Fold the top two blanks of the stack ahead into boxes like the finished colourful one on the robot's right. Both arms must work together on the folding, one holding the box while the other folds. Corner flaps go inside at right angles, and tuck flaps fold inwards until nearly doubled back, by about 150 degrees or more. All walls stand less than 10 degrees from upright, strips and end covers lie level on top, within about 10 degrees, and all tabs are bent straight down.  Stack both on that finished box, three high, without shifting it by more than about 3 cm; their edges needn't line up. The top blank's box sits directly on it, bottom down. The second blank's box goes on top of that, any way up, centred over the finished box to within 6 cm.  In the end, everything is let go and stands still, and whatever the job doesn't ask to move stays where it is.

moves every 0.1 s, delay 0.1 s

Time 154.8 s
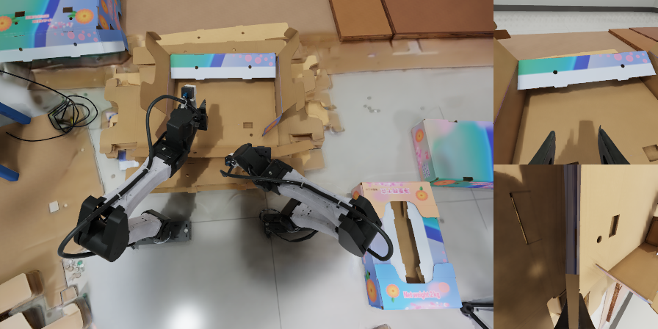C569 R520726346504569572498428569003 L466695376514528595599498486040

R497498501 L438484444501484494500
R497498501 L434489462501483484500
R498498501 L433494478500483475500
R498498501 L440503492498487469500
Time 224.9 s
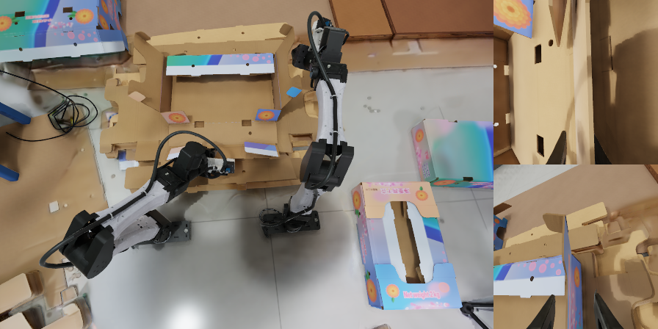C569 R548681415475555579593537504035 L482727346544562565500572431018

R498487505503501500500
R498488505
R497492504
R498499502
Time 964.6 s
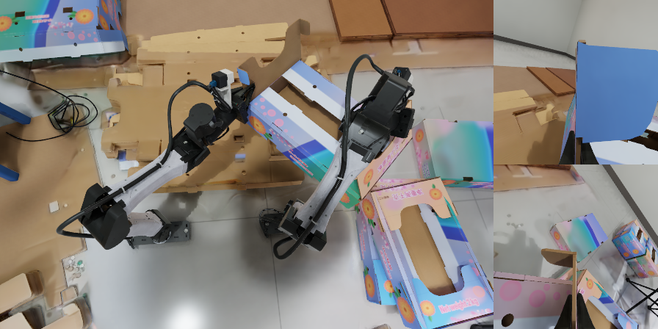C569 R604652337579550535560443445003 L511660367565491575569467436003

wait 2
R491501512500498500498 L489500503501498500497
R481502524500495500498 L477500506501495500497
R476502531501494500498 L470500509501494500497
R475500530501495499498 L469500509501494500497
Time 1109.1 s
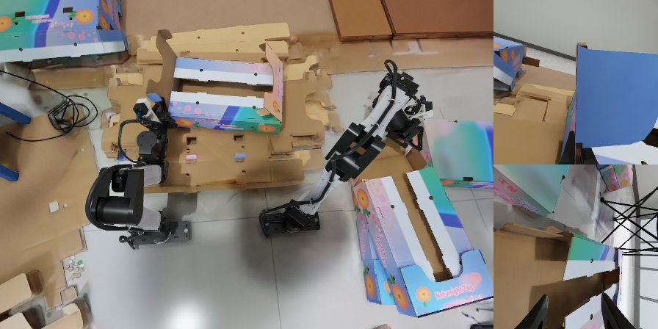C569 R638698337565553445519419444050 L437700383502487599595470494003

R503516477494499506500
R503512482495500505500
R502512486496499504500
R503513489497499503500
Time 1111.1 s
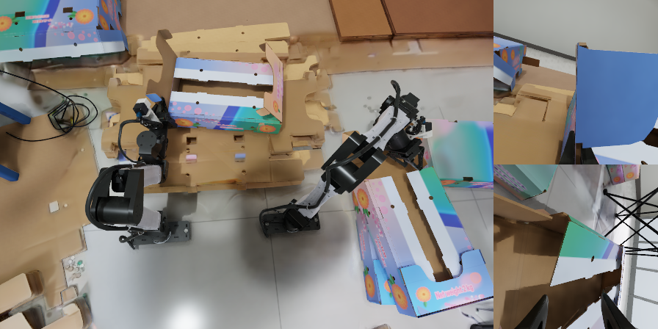C569 R639706324562553443523418448050 L437700383502487599595470494003

R501503500
R501503500
R501503501
R500503501
R500502501
R500502501
R501502501
R500502501
R500502501
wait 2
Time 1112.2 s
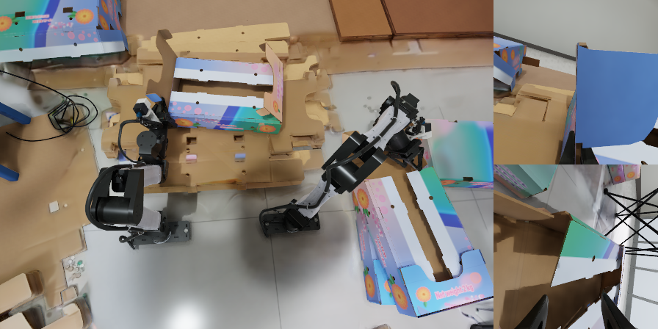C569 R639706324562554443524418449050 L437700383502487599595470494003

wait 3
R504505496499499501500
R508510493498498502500
R511514489496498503500
R511513486495497505500
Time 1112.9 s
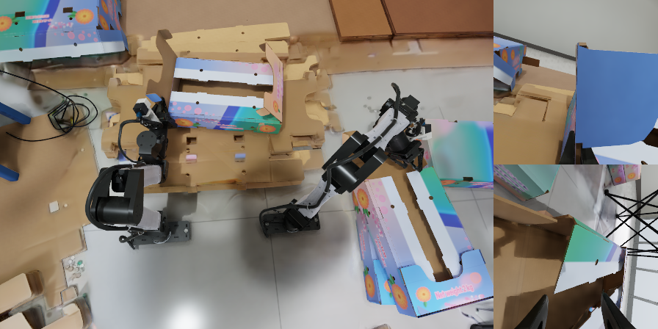C569 R641709324563553443523418448050 L437700383502487599595470494003

R511512486496497504500
R511512486496497504500
R511511486497498504500
R512509485497498503500
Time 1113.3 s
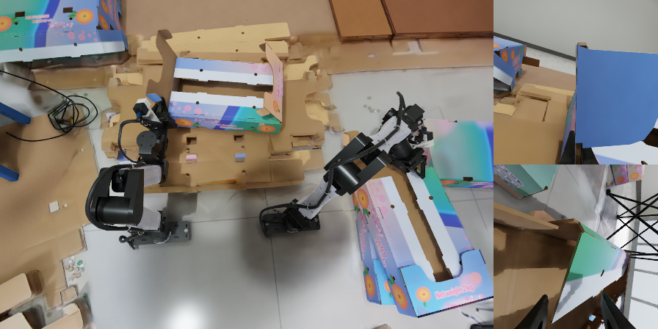C569 R646714320562553442525417450050 L437700383502487599595470494003

R507501490497497504500
R500494494495495506500
R499488499493493507500
R499484500492492508500
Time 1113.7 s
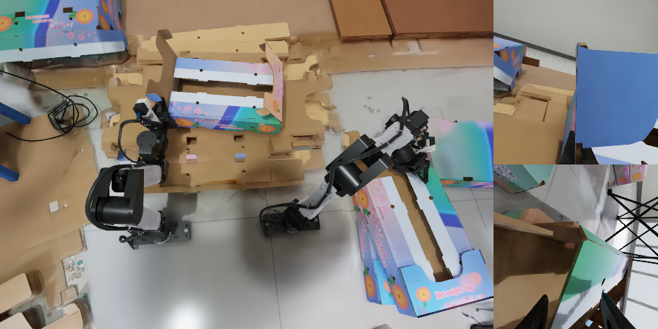C569 R648715317561553442529416454050 L437700383502487599595470494003

R500480502492491508500
R503476504493491507500
R504476505493490507500
R504476505492490507500
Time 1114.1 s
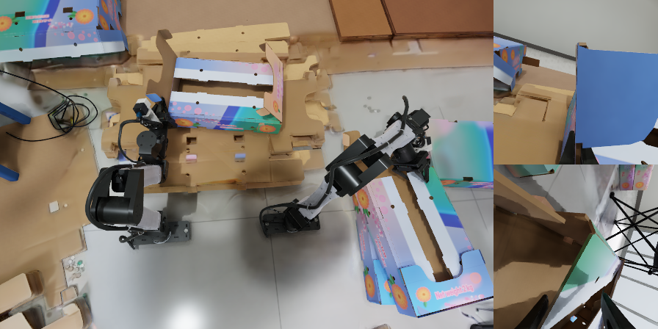C569 R647713316560554441541416465050 L437700383502487599595470494003

R504475505492490507500
R505475505491490507500
R506475505491490507500
R507476505491490507500
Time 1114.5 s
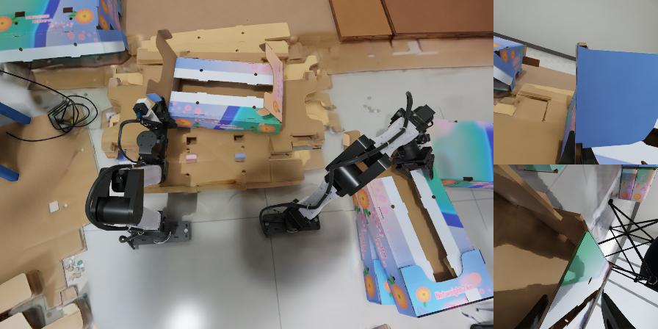C569 R648708317560554441551418476050 L437700383502487599595470494003

R507478506491490508500
R508479506490490508500
R507484505493493506500
R505488503496495503500
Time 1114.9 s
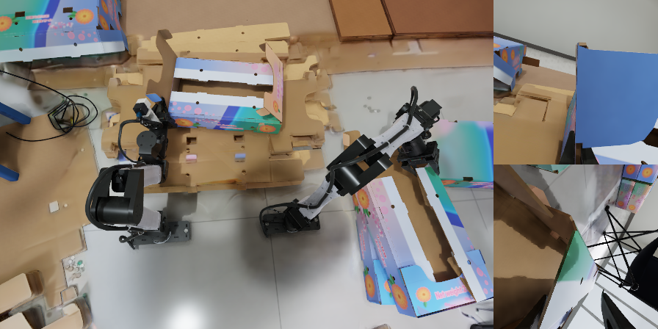C569 R649704318560554442560421488050 L437700383502487599595470494003

R503491502498497501500
R502492502
R501496501502500497500
R500499500504502495500
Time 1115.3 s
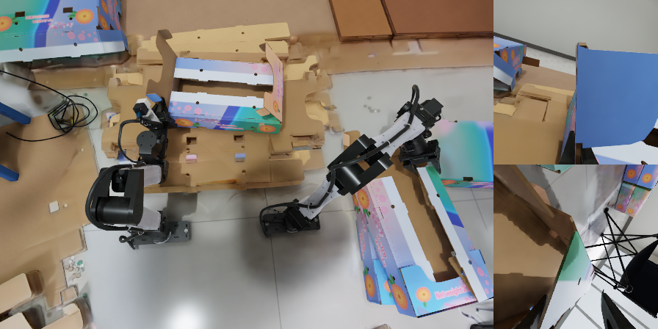C569 R649703318560554442562422492050 L437700383502487599595470494003

R498502499506504493500
R495505497507506493500
R495505497508506492500
R495503497509507491500
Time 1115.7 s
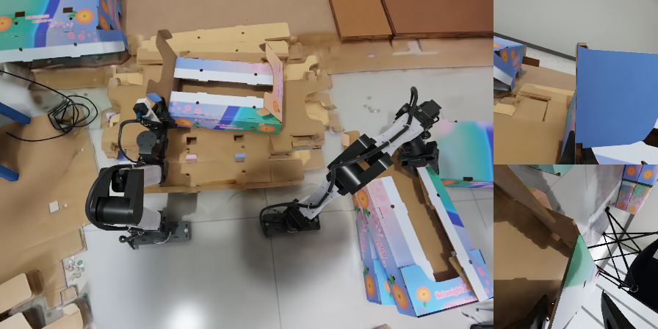C569 R650705318561554442559420487050 L437700383502487599595470494003

R495502496509507491500
R495501496509507490500
R496499497508505491500
R496497497506504493500
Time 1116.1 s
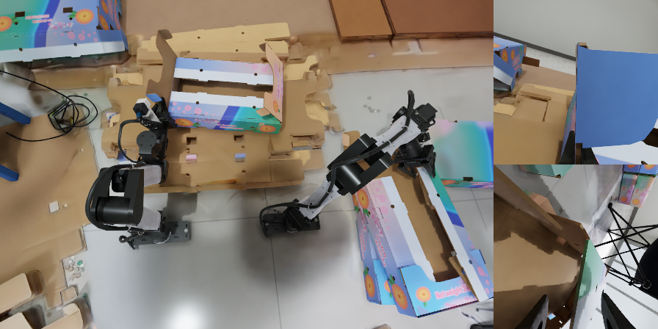C569 R649710318560554441553418479050 L437700383502487599595470494003

R496494497505503494500
R496494497505503494500
R496496497504502495500
R496497497504501495500
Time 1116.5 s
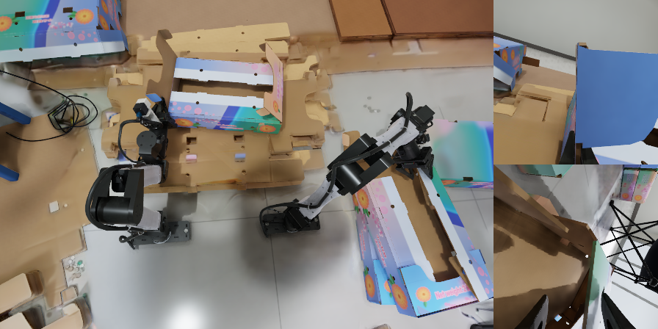C569 R649711317560554441550417475050 L437700383502487599595470494003

R496497498503501496500
R496494497503501496500
R497492498503501496500
R497491498502500496500
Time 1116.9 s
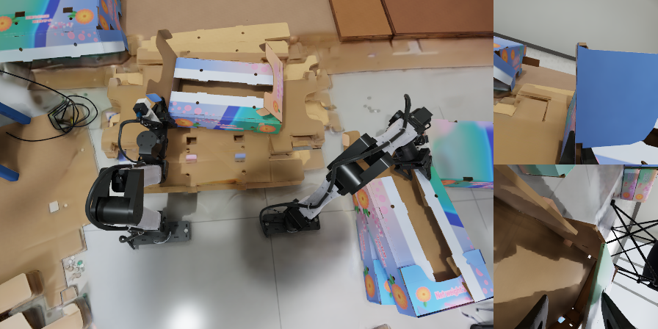C569 R648713317560554441550417474050 L437700383502487599595470494003

R497490498502500496500
R497490498502500497500
R497489498502500497500
R497490498502500497500
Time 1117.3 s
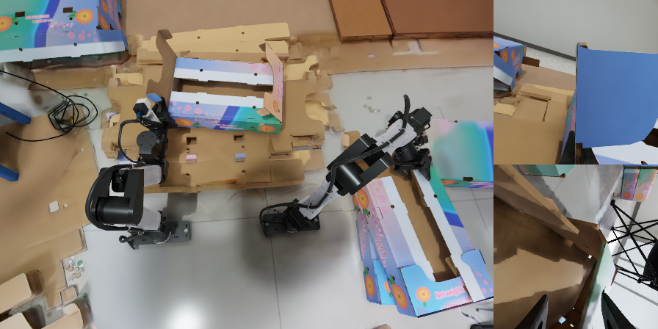C569 R648713317560554442549417473050 L437700383502487599595470494003

R498494499
hold
hold
hold
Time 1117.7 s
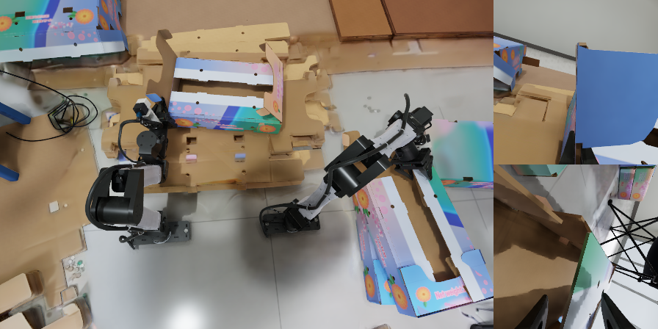C569 R648711317561554442547416472050 L437700383502487599595470494003

R493495507
R486489514
R480483520
R482478523504502496500
R478484517506504496500
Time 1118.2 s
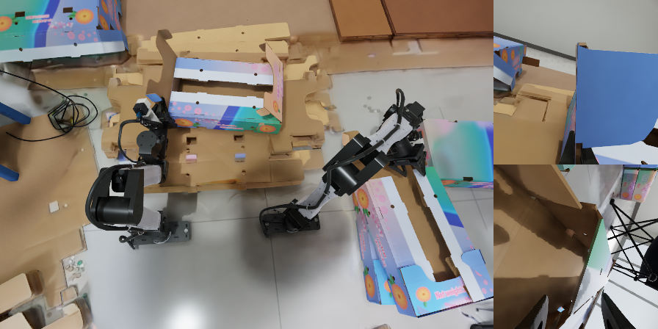C569 R641708320560555442551418476050 L437700383502487599595470494003

R476491512507506497500
R472498507508507498500
R472499506510508498500
R481498505510506498500
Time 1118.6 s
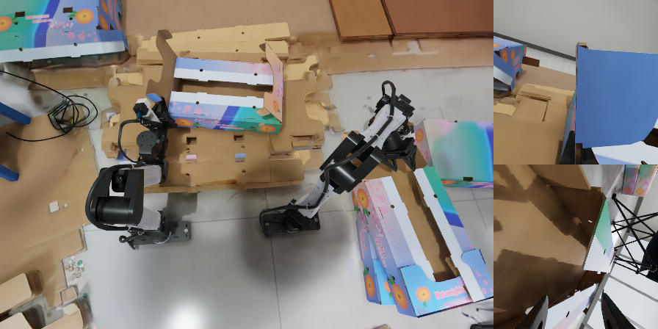C569 R632706323558556440550418473050 L437700383502487599595470494003

R481500503509506499500
R479501500507505501500
R477503500506505502500
R483504500505504501500
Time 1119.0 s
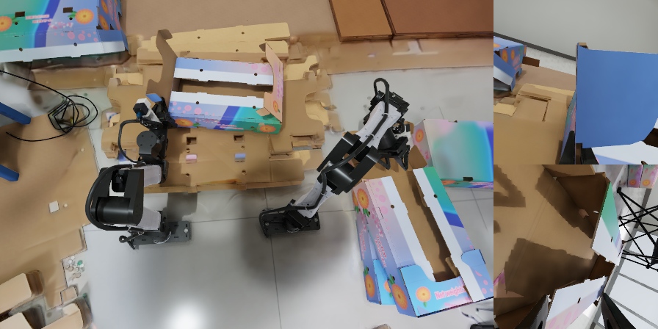C569 R626706323556559441548420465050 L437700383502487599595470494003

R486505498504503501500
R487505496502502502500
R487504496
R488503497
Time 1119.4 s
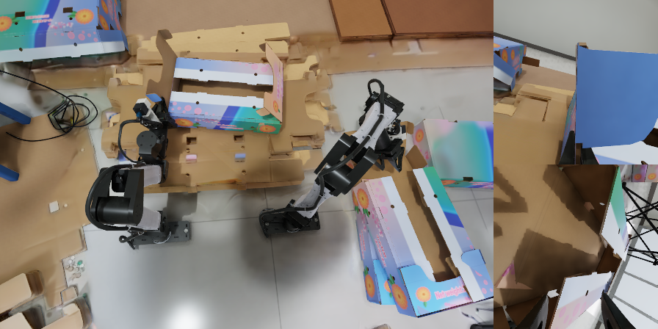C569 R622707323554560442547421461050 L437700383502487599595470494003

R488503496
R488503496
R489503495
R491502497
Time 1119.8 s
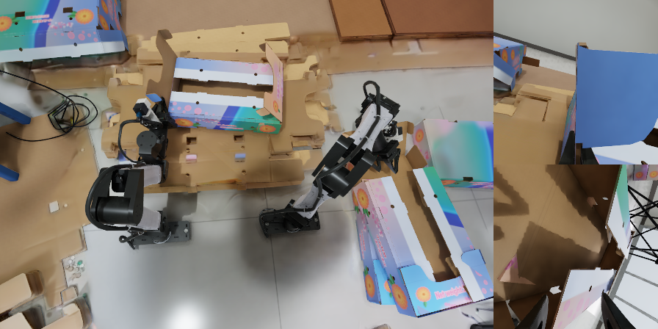C569 R619707322554561442547421461050 L437700383502487599595470494003

R494502498
R496501499
R496501499
R496501499
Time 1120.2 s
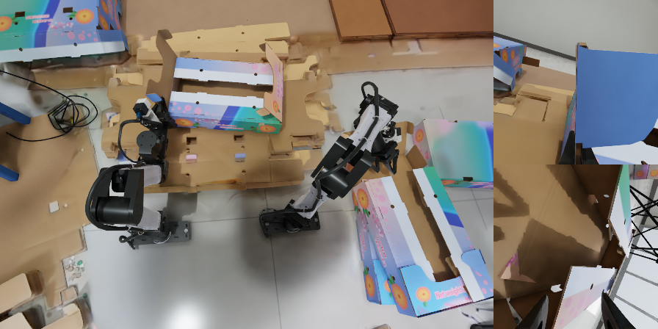C569 R618708321554561442547421461050 L437700383502487599595470494003

R496501499
R497501500
R498501500
hold
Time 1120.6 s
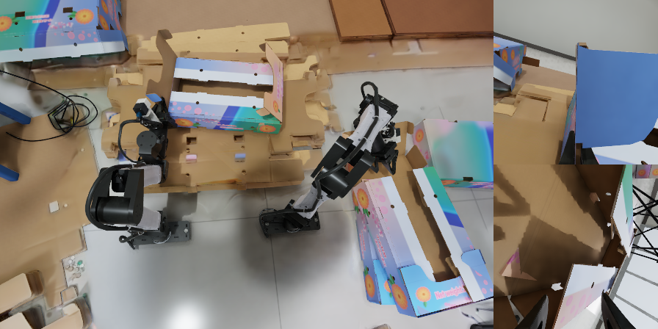C569 R617708321553561442548421461050 L437700383502487599595470494003

hold
hold
R502503495
R504507490
R507510486
